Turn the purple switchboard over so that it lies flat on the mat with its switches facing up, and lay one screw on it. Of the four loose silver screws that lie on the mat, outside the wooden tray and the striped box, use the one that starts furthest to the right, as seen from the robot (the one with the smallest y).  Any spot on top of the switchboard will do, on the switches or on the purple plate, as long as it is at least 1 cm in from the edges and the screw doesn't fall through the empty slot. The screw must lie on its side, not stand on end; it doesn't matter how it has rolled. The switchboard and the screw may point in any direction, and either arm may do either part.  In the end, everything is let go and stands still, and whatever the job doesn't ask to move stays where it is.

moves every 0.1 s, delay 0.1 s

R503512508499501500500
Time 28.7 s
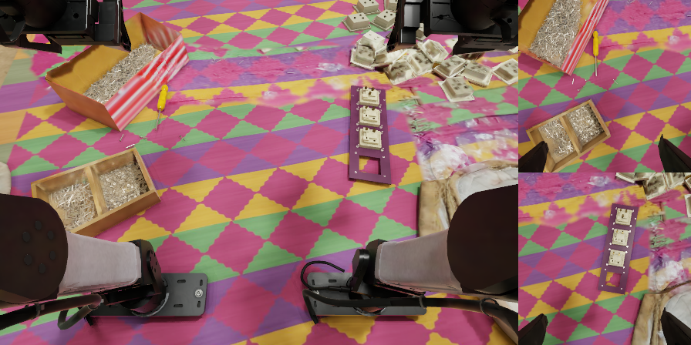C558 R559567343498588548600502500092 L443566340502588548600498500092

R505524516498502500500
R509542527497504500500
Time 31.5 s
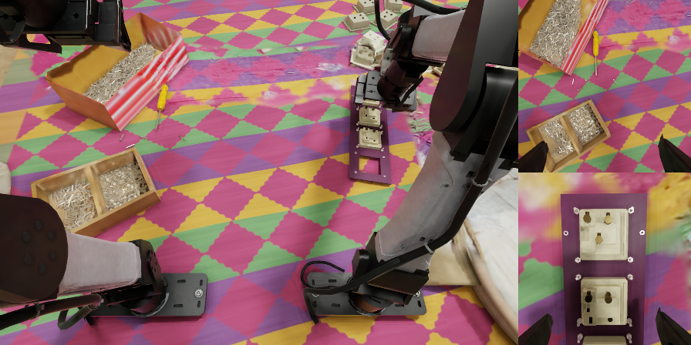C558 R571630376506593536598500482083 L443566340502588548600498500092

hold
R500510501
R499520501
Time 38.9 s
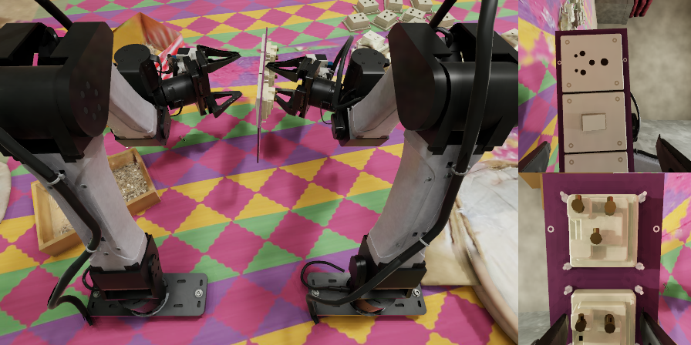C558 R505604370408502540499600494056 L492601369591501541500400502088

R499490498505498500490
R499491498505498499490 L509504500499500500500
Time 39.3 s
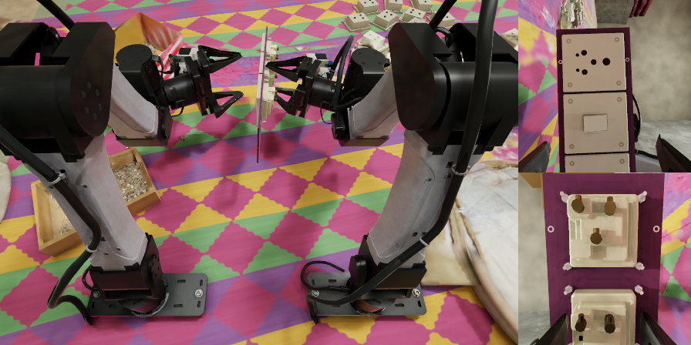C558 R505604370408502540499600494056 L496602368592501540500400503088

R499490498505498500490 L519508500498498501500
R499490498506498500490 L516507501498498501500
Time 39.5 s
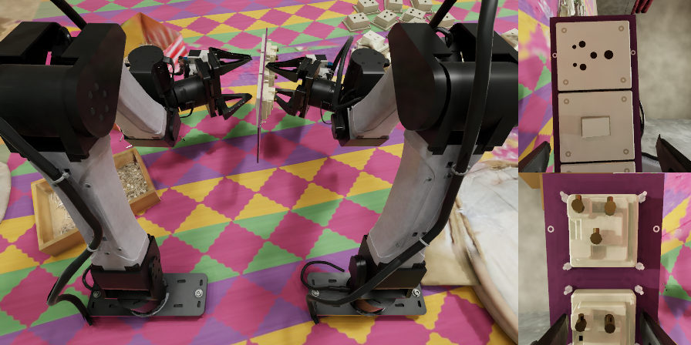C558 R505604370408502540499600495056 L499602368592502540500400503088

R499490498505498499490 L515506501498498501500
R499492498504498499490 L509505501
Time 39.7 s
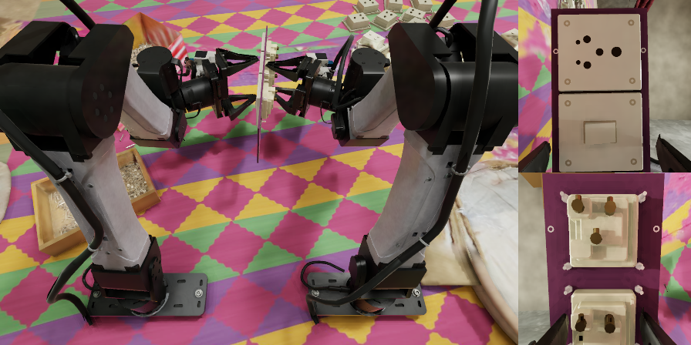C558 R505604370408502540499600494056 L502603368592502540501400504088

R499492498504498499490 L503504501
R499490497506497500490 L504503500500498501493
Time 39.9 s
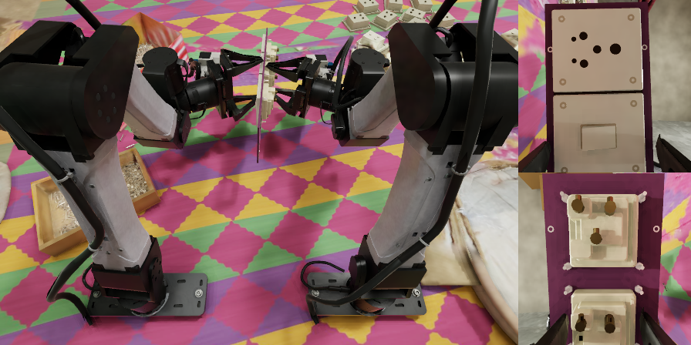C558 R505604371408502540499600494056 L502603368591502541501400504088

R499490497506497500490 L507503499500499501493
R499490497505497499490 L507504498
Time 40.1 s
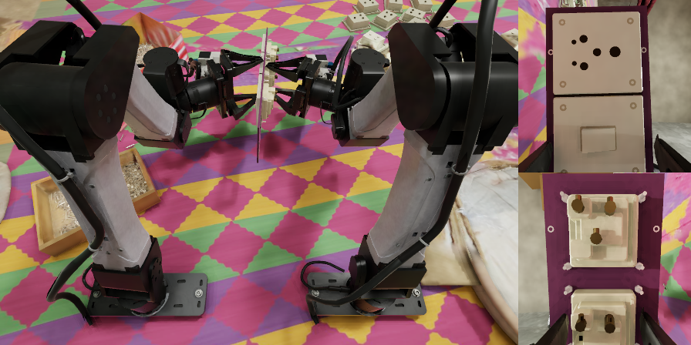C558 R505604371409502540499600494056 L503603369591502542501400504084

R498490497505497499490 L506504498
R498489496505497499490 L505504497499501501475
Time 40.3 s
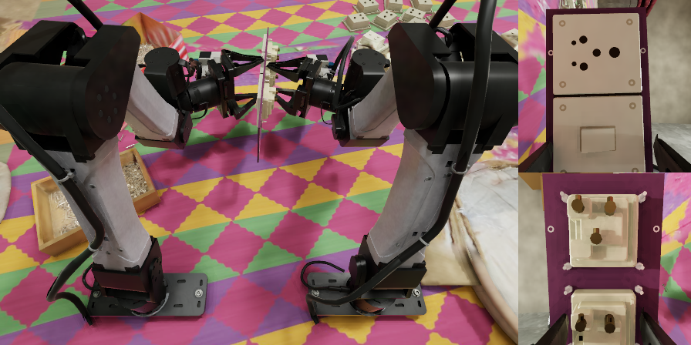C558 R505604371409502541499600494056 L503604369590503543501400505079

R497488496506497500490 L505503497499501501475
R497489496506497499490 L505499497501501501485
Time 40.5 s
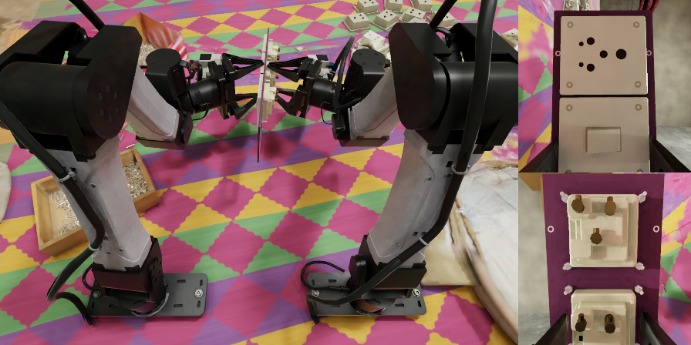C558 R505604371409502541499600493056 L503604369590503543501400506075

R497489496506497499490 L505499496502502501485
R497489496506496499490 L505499496502502501485
R497489496506496500490 L505499496
R497488496506496500490 L505499496
R497489496506496499490 L505499496
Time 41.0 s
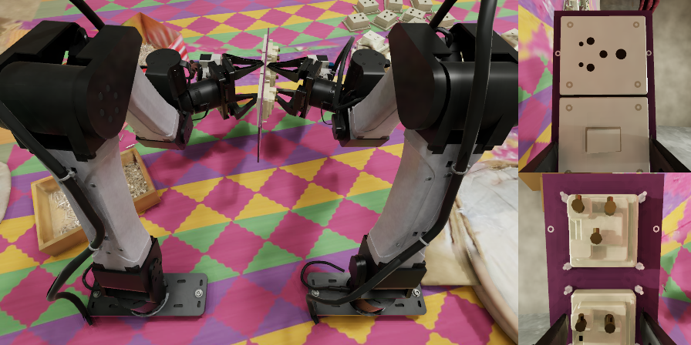C558 R505604371409502541499600494056 L503604369590503543501400506075

R497489496505497499490 L505499496
R497489496506496499490 L505499496
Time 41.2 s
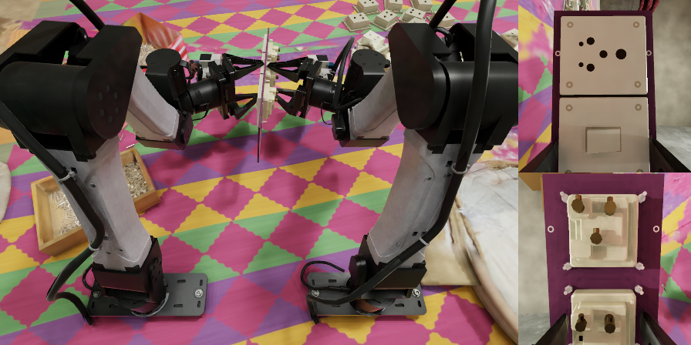C558 R506604371409502541499600493056 L503604369590504543501400506075

R497488496506496499490 L505499496
R497488496506496499490 L504498497
R496488496506496499490 L503499497
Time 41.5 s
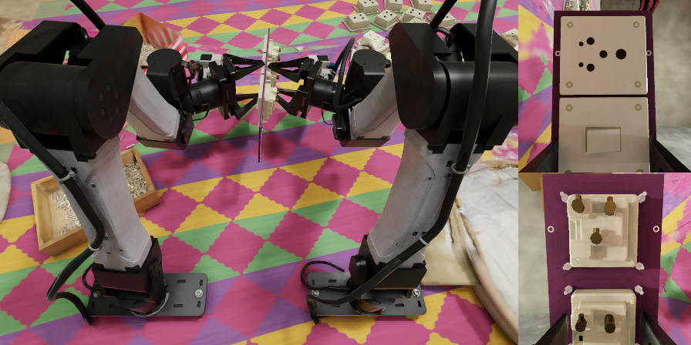C558 R506605371409502541499600493056 L503605369590504543501400507075

R495488496506496499490 L503498497
R495488496506496499490 L503498497
R495488496506497499490 L502498497
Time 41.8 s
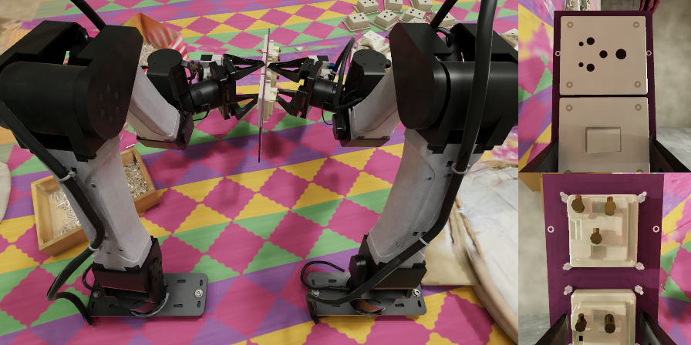C558 R506605371409502541499600493056 L503605369590504543501400507075

R495487496507496499490 L502498497
R495487496507496499490 L502498497
R496487496507497499490 L502498497
R495487496506496499490 L502498497
R496488496506496499490 L502498497
R495487496507496499490 L502498497
R495487496507496499490 L502498497
R495487496507496500490 L502498498
R495487496507496500520 L502498498
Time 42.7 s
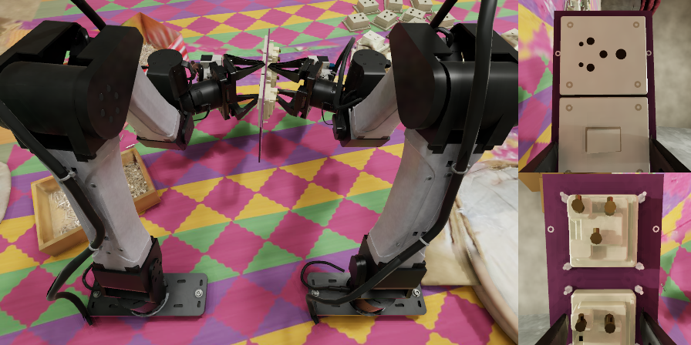C558 R506605371409502541499600493056 L503605369590504543501400507075

R495488496506496499520 L502498498
R495490496505496499515 L501500498
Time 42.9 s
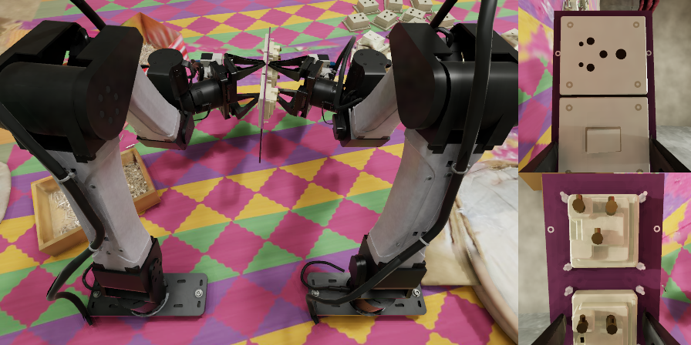C558 R506604371409502541499600494074 L504604369590504544503400503075

R495489495505496499500 L501499497497502498490
R495488495506496499500 L501499497497502498490
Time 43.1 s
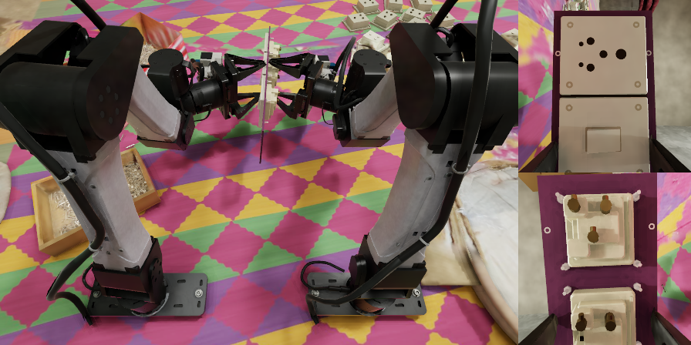C558 R506604371409502541499600493075 L503605369589504544503400502075

R495488495506496499500 L501499496496502498490
R509487495506496499500 L501499496496502498490
R524485494506496499500 L501498496497502498490
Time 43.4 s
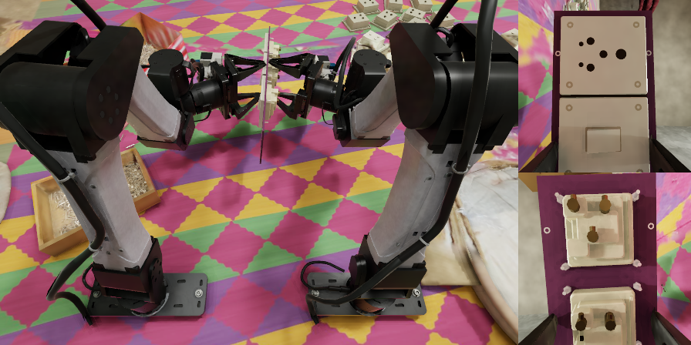C558 R507605371408502540499600493075 L504605369590504544504400502075

R535483493507496499500 L501498497497502498490
R540482493507497499500 L496497500496501497490
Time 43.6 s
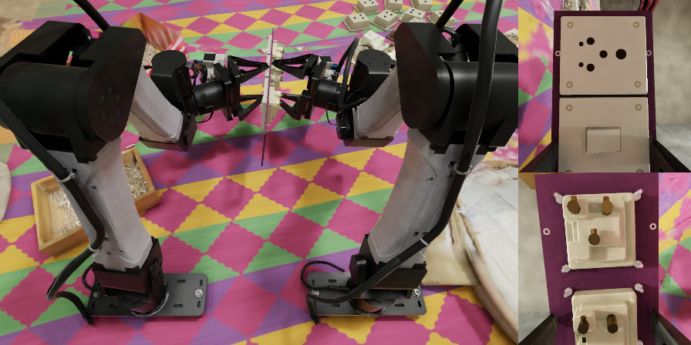C558 R512604370408502539499600493075 L507605367591504540504400502075

R531485494506498496500 L490499504496498502490
R520487495506498493500 L487501505497497507490
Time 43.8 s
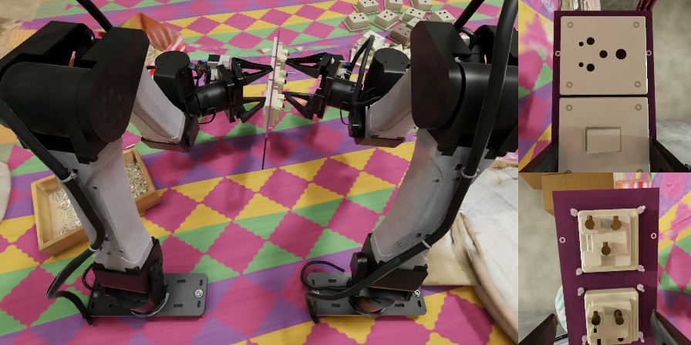C558 R516604369408504539499599488075 L507607366592507539505400505075

R513482497512497490500 L486498505501496513490
R513478501518498488500 L485489507508496517490
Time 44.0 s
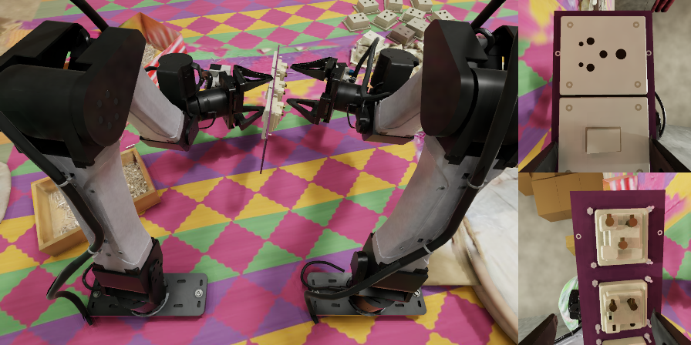C558 R518605367407510537503598481075 L506613363591521537516403516075

R515478503521498487500 L485486511513496521490
R516479504521499486500 L486484516517497524490
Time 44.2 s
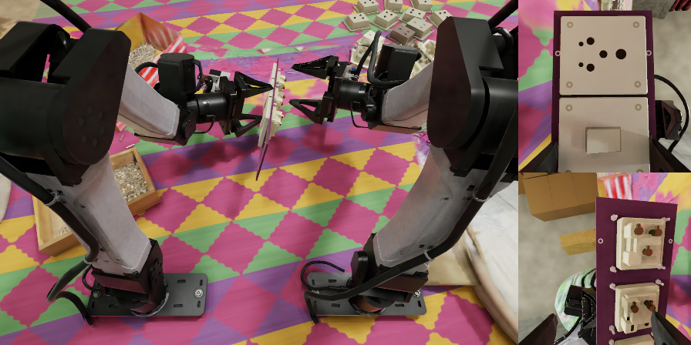C558 R519605366408514535508598481075 L505615360588533535529406517075

R517479505521499484500 L486485518518497527490
R518479506521499483500 L485487519518497528490
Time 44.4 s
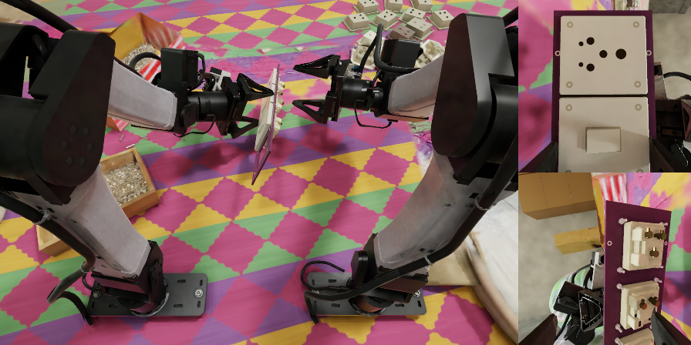C558 R519605365408518534512597480075 L505616359584542534540409514075

R522480508523499479500 L484489520517497530490
R525482508522499477500 L483491521515496530490
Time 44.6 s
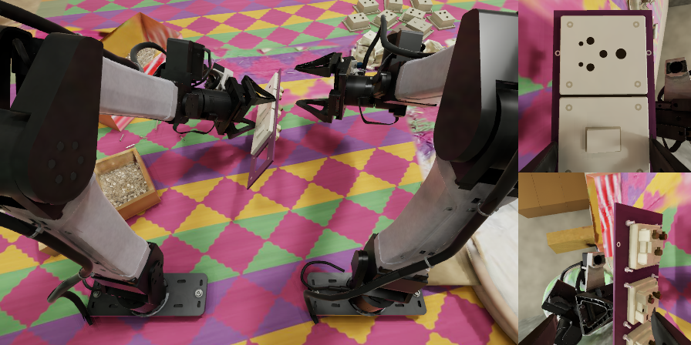C558 R521604365409524533519596481075 L504618358577554533555417509075

R530482508522499471500 L482492521514495531490
R533483507521498467500 L481492522513494531490
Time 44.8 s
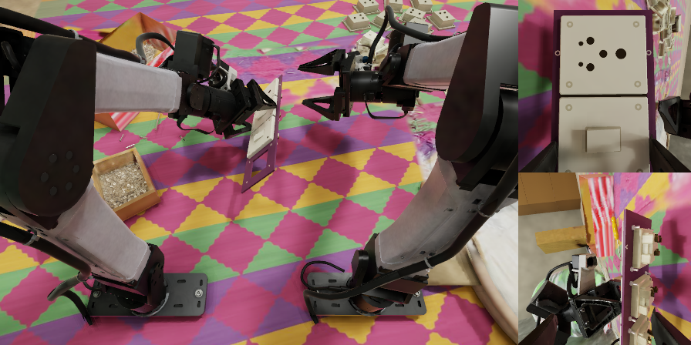C558 R524603364411533532529594483075 L503620357568566533569427504075

R536484507521497464500 L480492522513493531490
R538486506519497462500 L479492523513492530490
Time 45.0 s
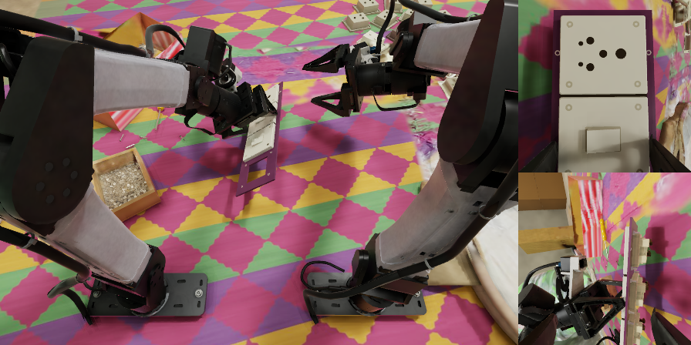C558 R529601364419548532547587489075 L502623355553578533583444499075

R539488505516498462500 L478492522512491530490
R539489504513498463500 L478492522511490531490
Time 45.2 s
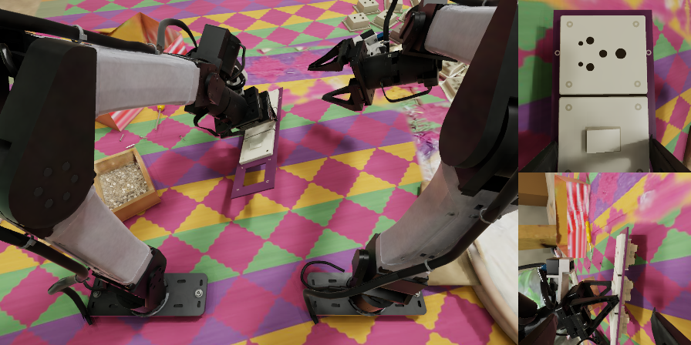C558 R533601364427560533562578494075 L501625354540585535591459495075

R535489504510499468500 L479493522511490531490
R531490503509500474500 L478496523511489531490
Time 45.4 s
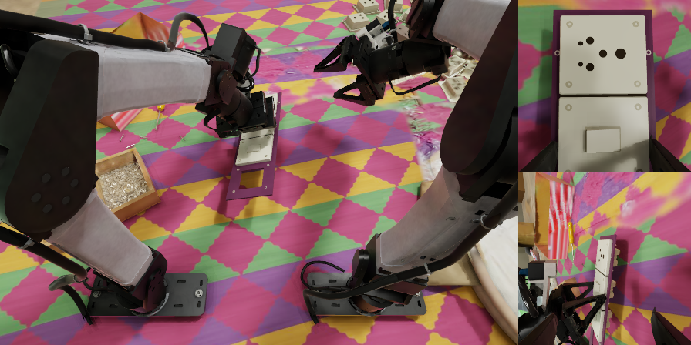C558 R536601364435568534571570496075 L501624354530588537595471492075

R523490503507500482500 L478501523509488528490
R515489503506500489500 L477503523509487525490
